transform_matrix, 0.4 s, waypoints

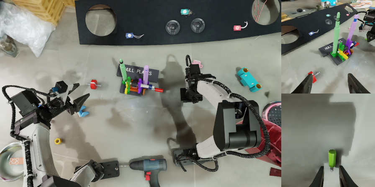R 277 -266 15, -2 -8 -100, -17 -98 8, 26. L 327 220 225, 58 -74 -34, -79 -61 -1, 60. Camera 87 17 829, 30 -5 -95, -15 -99 0
right matrix: 0.985 -0.172 -0.024 0.277 -0.174 -0.982 -0.078 -0.266 -0.010 0.081 -0.997 0.015; gripper: 0.026
left matrix: 0.204 -0.790 0.579 0.327 -0.276 -0.614 -0.740 0.220 0.939 -0.008 -0.343 0.225; gripper: 0.060

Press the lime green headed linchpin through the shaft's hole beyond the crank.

right matrix: 0.985 -0.172 -0.032 0.274 -0.174 -0.982 -0.076 -0.266 -0.018 0.080 -0.997 0.017; gripper: 0.000
left matrix: 0.205 -0.790 0.578 0.327 -0.275 -0.614 -0.740 0.220 0.939 -0.007 -0.343 0.225
